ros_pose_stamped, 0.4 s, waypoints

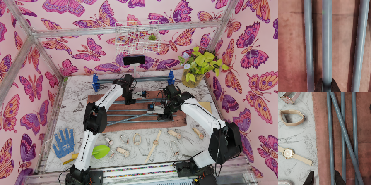R 274 -132 137, 7 45 -89, 99 -10 3, 29. L 443 3 38, 4 -34 -94, -100 2 -5, 12. Camera -97 1 943, 56 -4 -83, -8 -100 -1
right_pose: {position: {x: 0.2740, y: -0.1320, z: 0.1369}, orientation: {x: -0.717, y: -0.655, z: -0.186, w: 0.147}}
right_gripper: {position: 0.0293}
left_pose: {position: {x: 0.4426, y: 0.0030, z: 0.0385}, orientation: {x: 0.684, y: -0.708, z: 0.139, w: 0.107}}
left_gripper: {position: 0.0122}

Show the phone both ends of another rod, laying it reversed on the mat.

right_pose: {position: {x: 0.2924, y: -0.1306, z: 0.1149}, orientation: {x: -0.671, y: -0.709, z: -0.166, w: 0.139}}
right_gripper: {position: 0.0299}
left_pose: {position: {x: 0.4359, y: 0.0058, z: 0.0324}, orientation: {x: 0.687, y: -0.707, z: 0.120, w: 0.120}}
left_gripper: {position: 0.0251}
